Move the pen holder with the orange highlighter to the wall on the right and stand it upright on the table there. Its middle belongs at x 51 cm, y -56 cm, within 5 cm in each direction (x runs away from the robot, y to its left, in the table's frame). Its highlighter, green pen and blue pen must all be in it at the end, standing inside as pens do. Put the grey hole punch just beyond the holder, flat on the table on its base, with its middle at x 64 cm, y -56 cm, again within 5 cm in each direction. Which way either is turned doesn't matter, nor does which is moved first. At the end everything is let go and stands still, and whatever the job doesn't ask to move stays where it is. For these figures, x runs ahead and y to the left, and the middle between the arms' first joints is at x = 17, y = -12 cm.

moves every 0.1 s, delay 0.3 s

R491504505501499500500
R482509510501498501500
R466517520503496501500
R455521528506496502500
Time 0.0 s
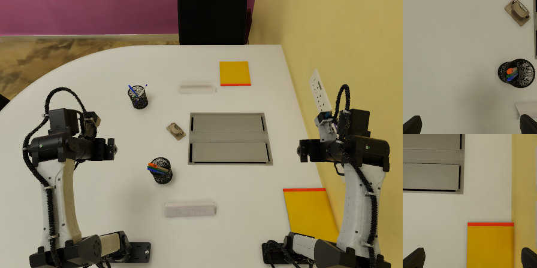C556 R588666342499588547600500502094 L415667345503588547600497499094

R446523536510495502500
R442522542514495504500
R439521548517494505500
R437521552518493506500
R435522555519492507500
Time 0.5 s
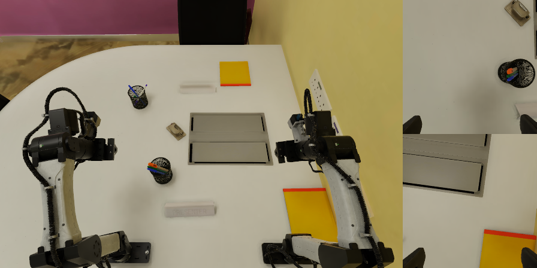C556 R569678349491588546599502516094 L415667345503588547600497499094

R434522556519491507500
R432520555520490508500
R430518555521488509500
R428518554521487509500
R427518553520486510500
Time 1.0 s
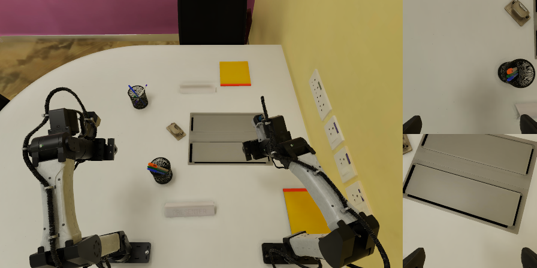C556 R544693364478581554595504532094 L415667345503588547600497499094

R425517552520485510500
R423516550520485510500
R421512549520484510500
R417505551521484511500
R418497551521485512500
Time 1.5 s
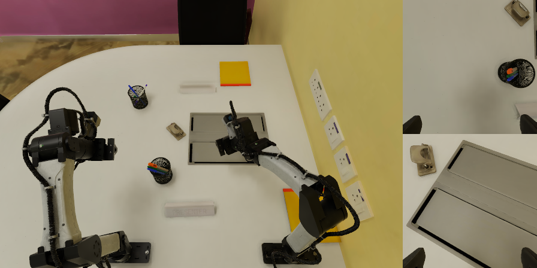C556 R517713382464572560587503549094 L415667345503588547600497499094

R421495548519487511500
R431496540516489510500
R439497534513491508500
R453496526510493506500
R461495521508495505500
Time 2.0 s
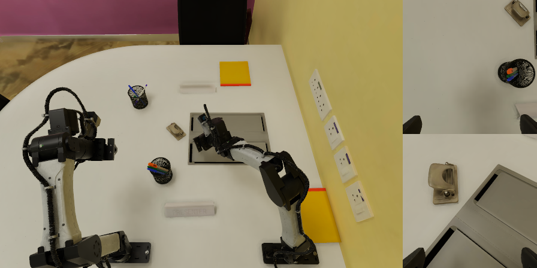C556 R491723399451560563579502561094 L415667345503588547600497499094

R473492513507496505500
R481490508506497504500
R487490505505497503500
R488490506505498503500
R488490506505498503500
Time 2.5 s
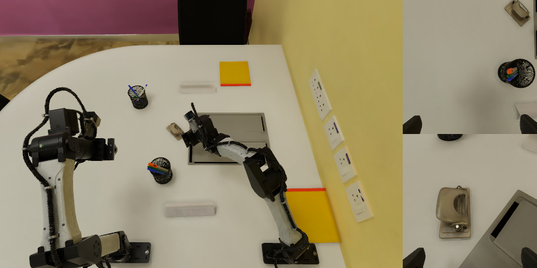C556 R482725404447557563577501564094 L415667345503588547600497499094

R488491505505498503500
R490492504504498503500
R493495502503498502500
R495496501
R498498501
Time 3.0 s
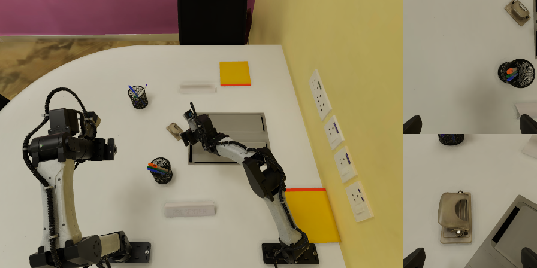C556 R480724405446554564577500564094 L415667345503588547600497499094

hold
hold
hold
hold
R494510498
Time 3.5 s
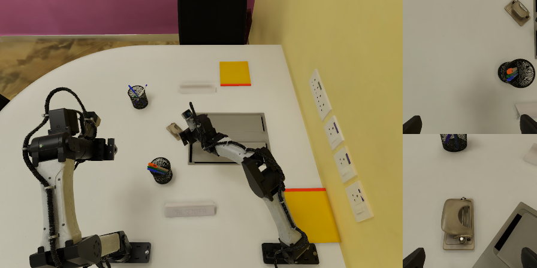C556 R479722405444552565576500565094 L415667345503588547600497499094

R488518496
R481527498
R477532501
R476528511
R478523521
R483517526500504501500
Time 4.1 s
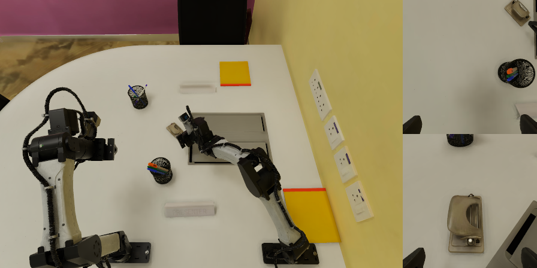C556 R473730404442553562573500568094 L415667345503588547600497499094

R488517525498504499500
R494521518496504497500
R498524513494504496500
R504524505493504495500
R508522501493504495500
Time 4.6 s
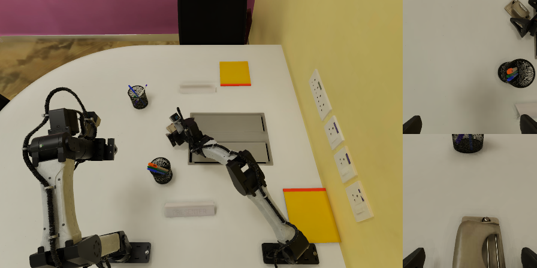C556 R461735414439546565572499569094 L415667345503588547600497499094

R510518498493504495460
R510513499495504496460
R509512500495504496461
R509512499495504497481
R508511499495504497485
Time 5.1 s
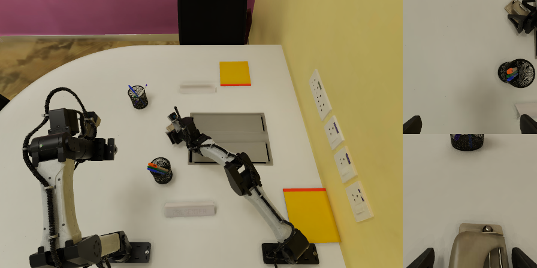C556 R460738415440548564573499569055 L415667345503588547600497499094

R508511499496504497485
R508511499496503497485
R510499499496502497490
R512487498496502497490
R527476494496503497490
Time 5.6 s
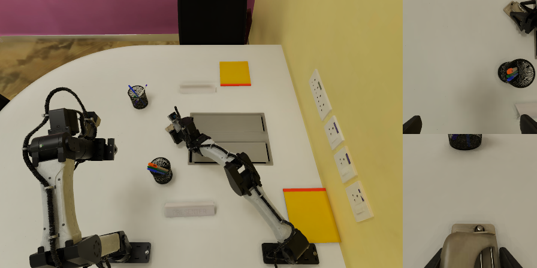C556 R461738415441548565574500568051 L415667345503588547600497499094

R544464492497504497490
R568465492498508498490
R583464498502511501490
R591464502506515504490
R591464504510517506490
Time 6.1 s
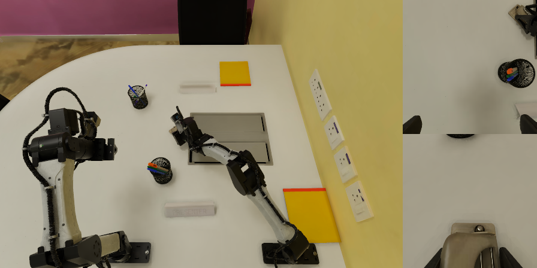C556 R471737410447558562576501565051 L415667345503588547600497499094

R588465504511518506490
R585464503512519506490
R584463503512520506490
R585463503513522505490
R586462503513522505490
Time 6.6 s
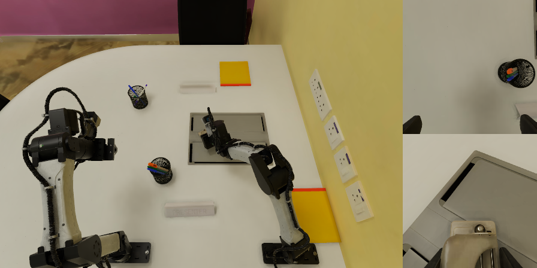C556 R510737405464562570589500546051 L415667345503588547600497499094

R587463502513523504490
R588462502514522504490
R588461502515522503490
R587461502515520503490
R587462501514520502490
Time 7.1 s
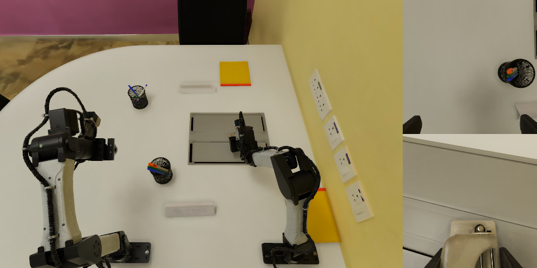C556 R546737400488563577599499517051 L415667345503588547600497499094

R586462501515517501490
R585462501515515501490
R577465502515512500490
R569468503515508499490
R551475506515501498490
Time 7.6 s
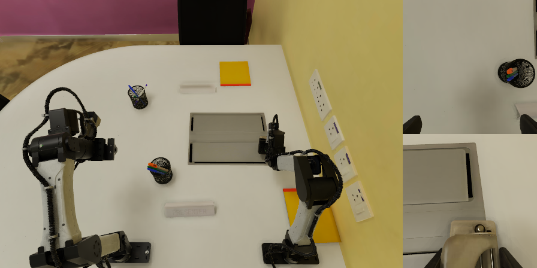C556 R588737394514563576598499483051 L415667345503588547600497499094

R539484508515497498490
R522492511515493497490
R509500512514492497490
R499504509511492497490
R496508504507493498490
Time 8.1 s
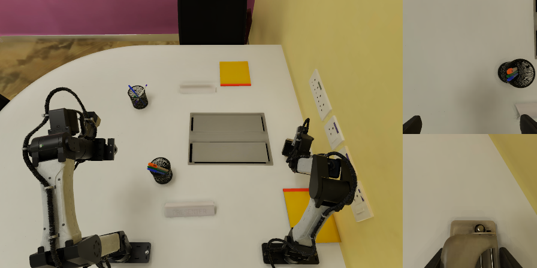C556 R610738393524559578596500471051 L415667345503588547600497499094

R494508500504493499490
R493508497502494500490
R493508495501494501490
R493508495500494501490
R493508495500494501490
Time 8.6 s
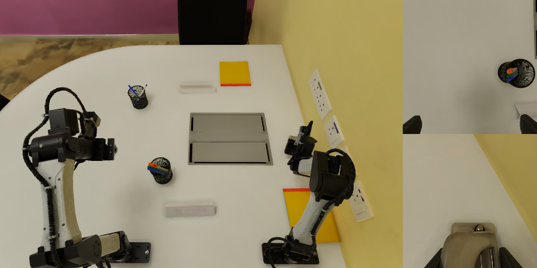C556 R611737396524552582596499473051 L415667345503588547600497499094

R493508495500494501490
R494508495500495501490
R495508495499497501490
R495508496498498501490
R496508496497499501490
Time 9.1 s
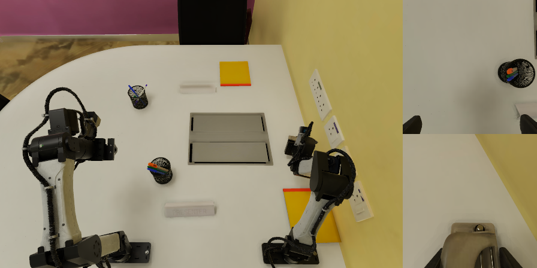C556 R611737395521550584597499476051 L415667345503588547600497499094

R497508496497499501490
R497508496497499501490
R498504498498500501506
R500500500500500500500
R500500500500500500539
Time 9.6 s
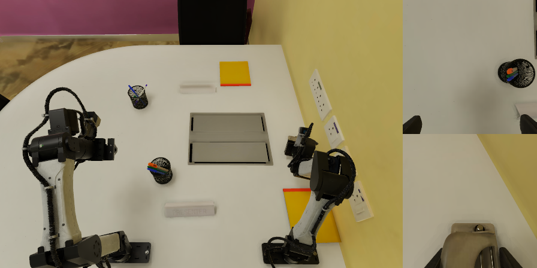C556 R611737395520549585597499478051 L415667345503588547600497499094

R500500500500500501539
R502495502501501500523
R504487506503501499500
R504486506503502498500
R504487506503502498500
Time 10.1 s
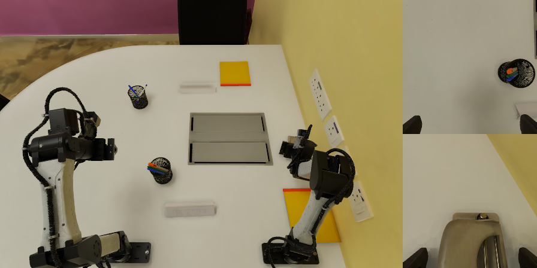C556 R609741394518552583598500479090 L415667345503588547600497499094

R504475506503502499500
R504464506503501499500
R501443505503501499500
R500421507505501498500
R487411508508500497500
R473413507509499497500
R448433497505494497500
R431449491502490497500
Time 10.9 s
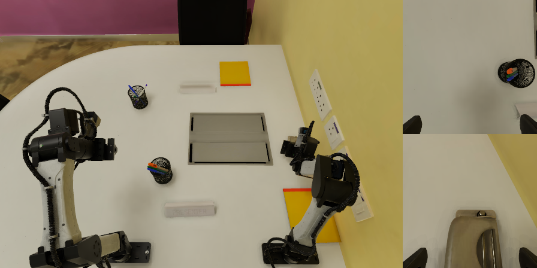C556 R609729392518555581598500479090 L415667345503588547600497499094

R424455486501487497500
R424457482501486497500
R425459480500484497500
R425460480500483497500
R425457482500481497500
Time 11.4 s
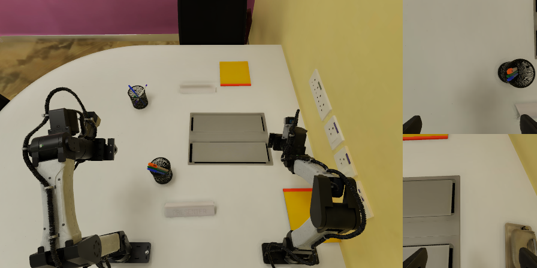C556 R580714389502556583600499499090 L415667345503588547600497499094

R424450486501479497500
R422445487502477498500
R420446485503475498500
R419454480502474498500
R417463476500473498500
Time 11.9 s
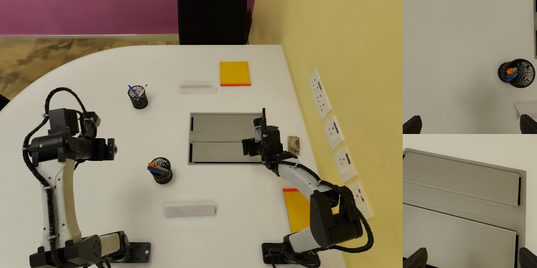C556 R547708381480565574596497528090 L415667345503588547600497499094

R416475473498473498500
R415484471497474498500
R417493467497475498500
R419496465498476499500
R424501463499479500500
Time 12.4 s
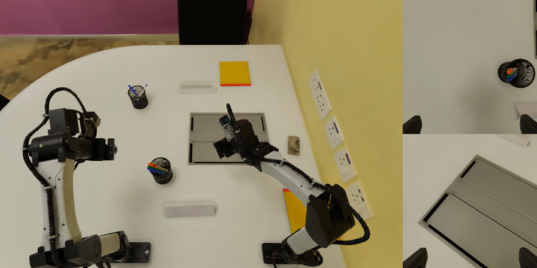C556 R513699372458569559580498560090 L415667345503588547600497499094

R428504463500481501500
R439506467502486503500
R447505472503489504500
R458499483505494506500
R464494491506498508500
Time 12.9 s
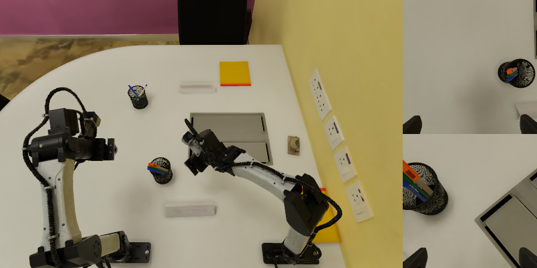C556 R484709355448577538560500580090 L415667345503588547600497499094

R473487501507501509500
R480483506507502509500
R486482510507502508500
R488483510506502507500
R489484509506502506500
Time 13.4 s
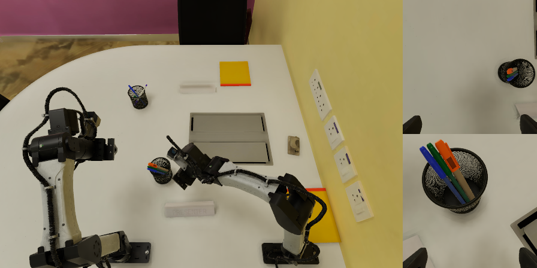C556 R475714347446578533554502584090 L415667345503588547600497499094

R489484509506502506500
R490485508506502505500
R491487506505501504500
R493490504504500503500
R495492503502500503500
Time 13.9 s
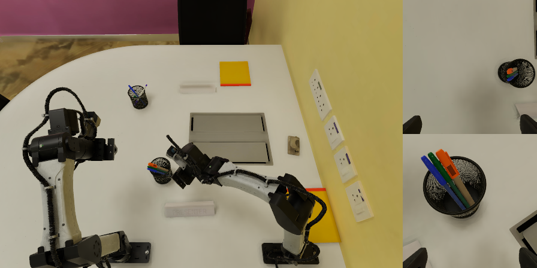C556 R474712348444575535555501584090 L415667345503588547600497499094

R497494502
R498495501
R499496501
R499497501
R499497500
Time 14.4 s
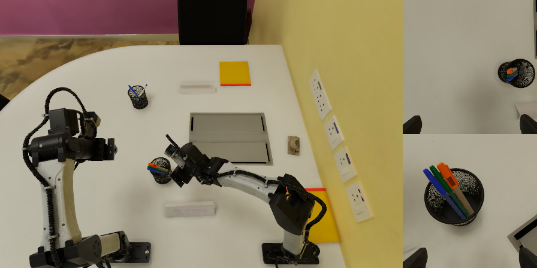C556 R472711349443573538555500583090 L415667345503588547600497499094

hold
hold
hold
R491505498
R480510495
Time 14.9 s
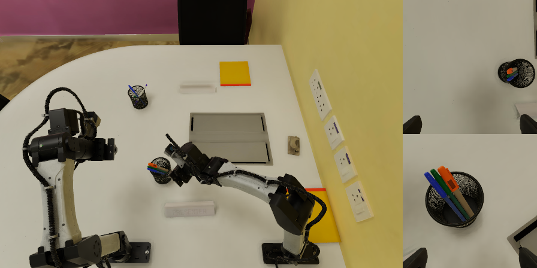C556 R472710349442572538555500583090 L415667345503588547600497499094

R468520496500498499500
R462529497
R465535506
R469535513
R475530517
R477526517
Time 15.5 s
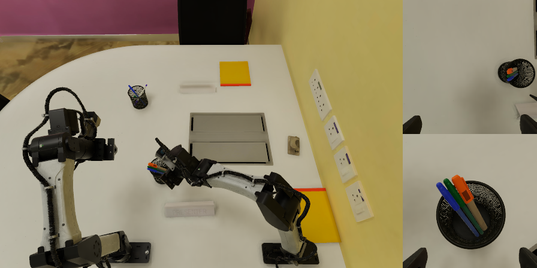C556 R460717348442573536553501585090 L415667345503588547600497499094

R482520513
R485516511
R492511507
R496507505
R499505503501501500478
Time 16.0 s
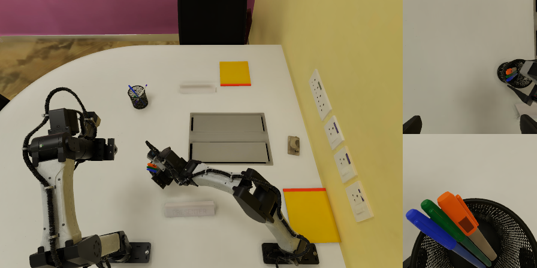C556 R452727354442573536553501585090 L415667345503588547600497499094

R500505503501501500478
R500505502500501500483
R500505502500501500483
R500505502500500499483
R503493502
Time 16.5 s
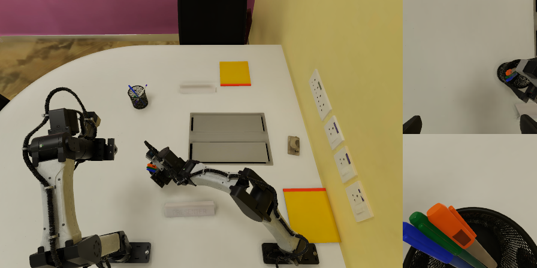C556 R451728354442572536553500585085 L415667345503588547600497499094

R506482501
R524471501500502499490
R540461500500503499490
R566460500500508499490
R586460503501513500490
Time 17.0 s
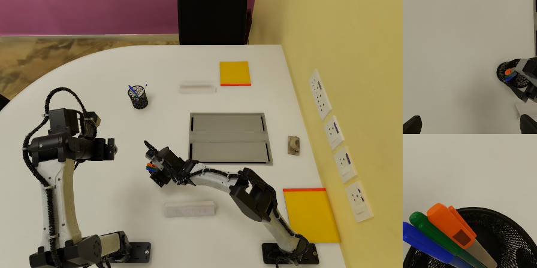C556 R451728354442573537554501584085 L415667345503588547600497499094

R596468505502518501490
R595476507503521503490
R591481506503523504490
R589482506504524504490
R589480507505526504490
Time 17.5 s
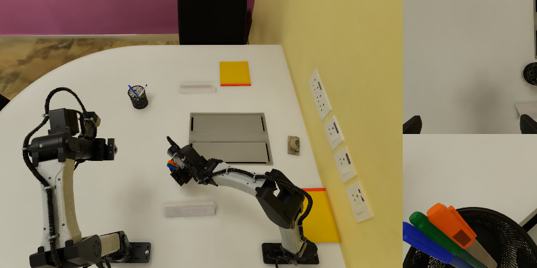C556 R481722354452576544567499575085 L415667345503588547600497499094

R590480507505528504490
R591483506505529504490
R593488504504530503490
R594491503504529502490
R594493501503529501490
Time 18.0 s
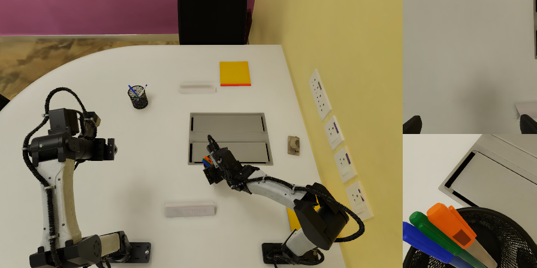C556 R517719355469575558588499548085 L415667345503588547600497499094

R595496498502528500490
R594498495501527500490
R594503492499525499490
R593505489498523499490
R588507488497519499490
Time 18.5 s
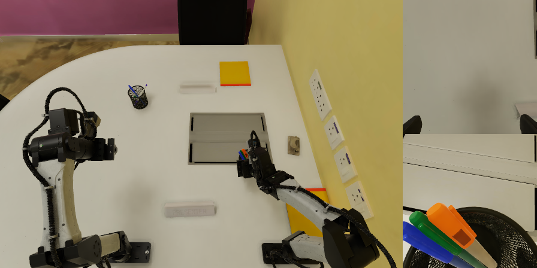C556 R554716359493571570600500510085 L415667345503588547600497499094

R582507487496514500490
R570510488497509500490
R560514489497505500490
R543522493
R531528497499495501490
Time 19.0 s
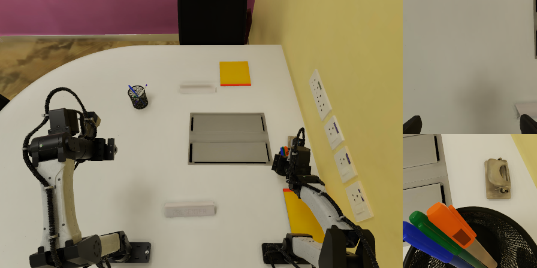C556 R595717358520571568596499472085 L415667345503588547600497499094

R515526499502492500490
R505524500503492500490
R497517501504492500490
R495513501504493500490
R494512495501495501490
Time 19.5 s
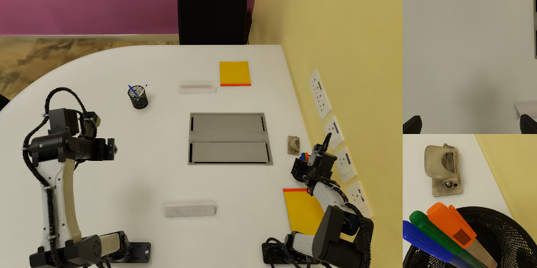C556 R611727356523574563594499467085 L415667345503588547600497499094

R493513490498496501490
R493513488497496501490
R492513487496496501490
R492513487496496502490
R493514487496497502490
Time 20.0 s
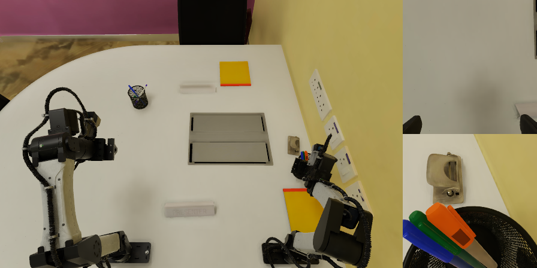C556 R612727359522570568595499470085 L415667345503588547600497499094

R493514487496497502490
R493513487495498502490
R493513487494498502490
R493513487494498502490
R493513486494498502490
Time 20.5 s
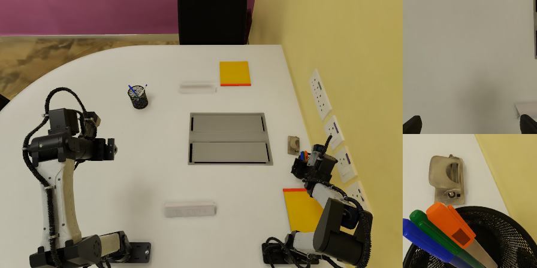C556 R611727360521568570596499471085 L415667345503588547600497499094

R497507493497500502506
R501500499500501501500
R501500499499501501514
R501500499499501501509
R501500499499501501507
